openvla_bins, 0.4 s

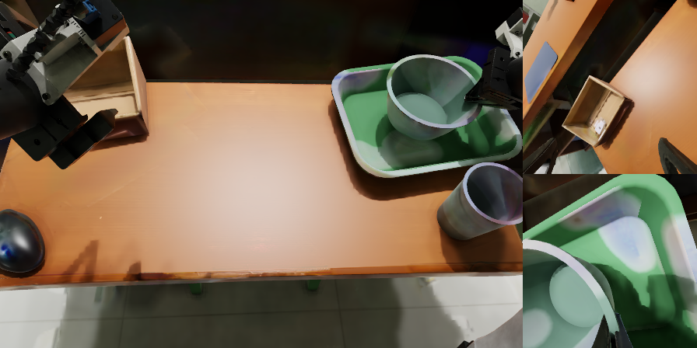R 347 -125 602, -22 11 97, 94 28 19, 6. L -193 -98 382, 11 -38 92, 61 75 24, 92. Camera 562, 3 -46 -89

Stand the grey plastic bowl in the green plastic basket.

128 134 139 129 128 128 0 128 128 128 128 128 128 255
